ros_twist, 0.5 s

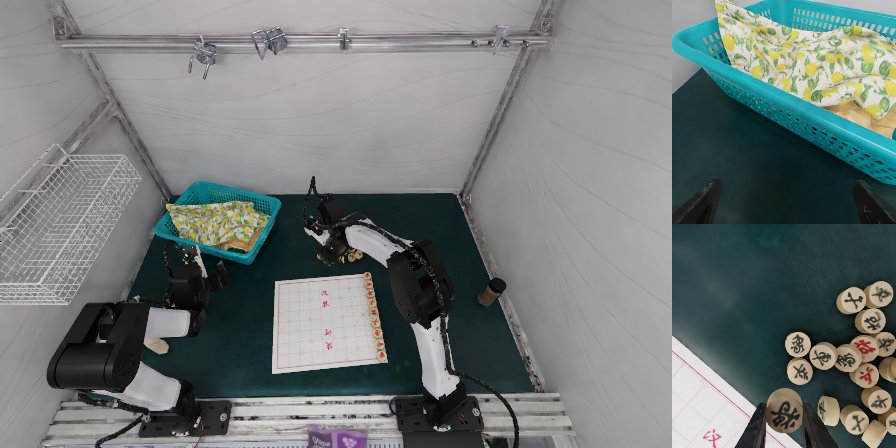R 424 -32 69, 29 28 -91, 73 -68 2, 25. L 376 330 79, 88 21 -42, 24 -97 1, 93. Camera -127 -52 872, 64 -1 -77, -2 -100 0

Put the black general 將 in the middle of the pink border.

right_twist: {linear: {x: -0.095, y: 0.073, z: 0.000}, angular: {x: 0.00, y: 0.03, z: 0.00}}
right_gripper: {position: 0.020}
left_twist: {linear: {x: 0.000, y: 0.000, z: 0.000}, angular: {x: 0.00, y: 0.00, z: 0.00}}
left_gripper: {position: 0.093}
